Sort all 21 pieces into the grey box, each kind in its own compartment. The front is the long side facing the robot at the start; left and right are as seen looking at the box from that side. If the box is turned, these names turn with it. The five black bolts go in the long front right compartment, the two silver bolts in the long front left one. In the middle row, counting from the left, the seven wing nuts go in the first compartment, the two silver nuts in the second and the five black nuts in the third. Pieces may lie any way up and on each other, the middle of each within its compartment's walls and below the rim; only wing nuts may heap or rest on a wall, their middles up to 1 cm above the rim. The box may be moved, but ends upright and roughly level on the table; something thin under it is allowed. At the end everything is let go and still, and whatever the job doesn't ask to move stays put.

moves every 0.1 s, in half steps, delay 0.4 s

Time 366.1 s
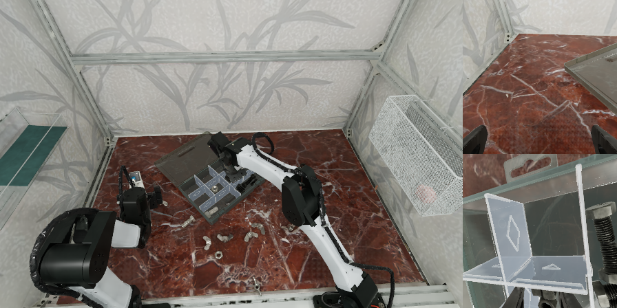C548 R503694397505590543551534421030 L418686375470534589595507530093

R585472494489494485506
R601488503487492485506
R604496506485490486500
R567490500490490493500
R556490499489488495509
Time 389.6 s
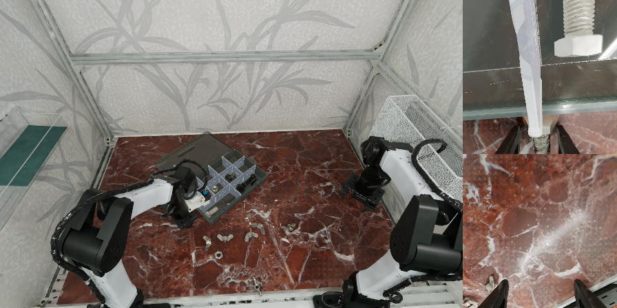C548 R599676348499600499574500432059 L461704348511599508561499421032

L498472497500500500486
L494450495
L492414496
L492382499
L501378504506498498490
L507394502501496502490
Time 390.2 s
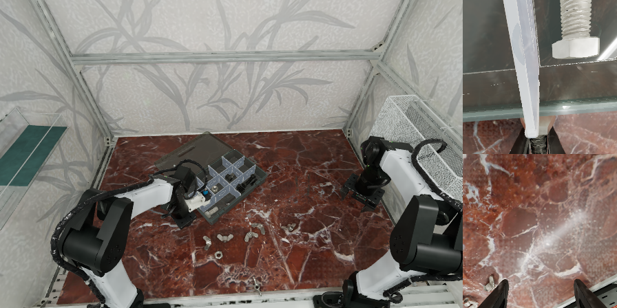C548 R599676348499600499574500432059 L461703348511599507561498421015

L529424506494494505490
L548442514492492509490
L548462514492492509490
L550478521493490510490
L549482526493488510490
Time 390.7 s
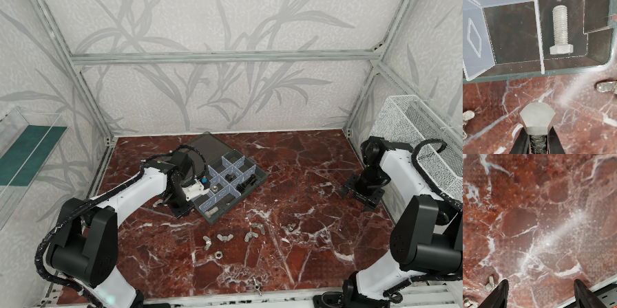C548 R599676348499600499574500432059 L462686350512599509561500420015

L562482537494488512490
L549484529497490510490
L546492526498488511490
L543496525497488512490
L557500537497488512490
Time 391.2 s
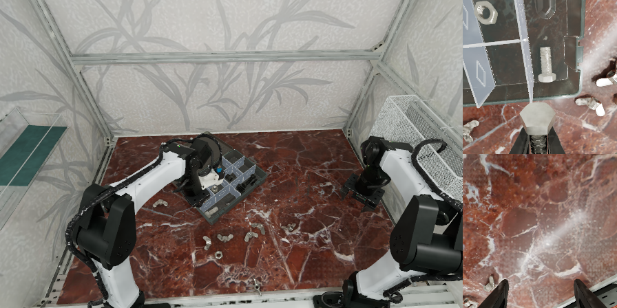C548 R599676348499600499574500432059 L475681355509600504561497421015

L543500525497490510490
L536512518497488512490
L532518516495488514490
L524534519498490511490
L512548509500492510490
